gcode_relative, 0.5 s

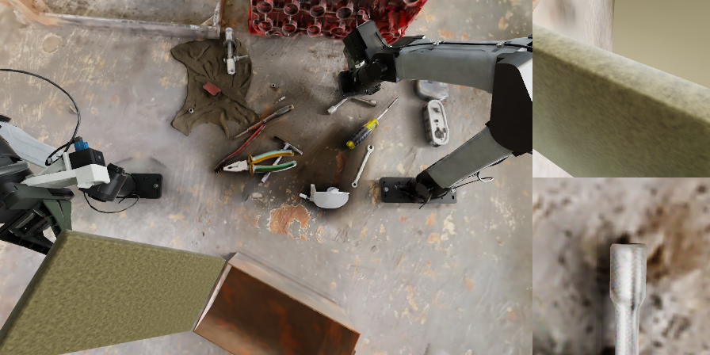R 296 -225 14, 26 6 -96, 21 -98 0, 10. L -130 265 376, -72 -69 -6, -4 -4 100, 0. Camera -82 -3 715, 16 2 -99, 2 -100 -2

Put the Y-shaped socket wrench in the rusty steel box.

T1 G91 G1 X-45.6 Y18.6 Z61.8 A1.5 B-0.1 C6.0 S0.0
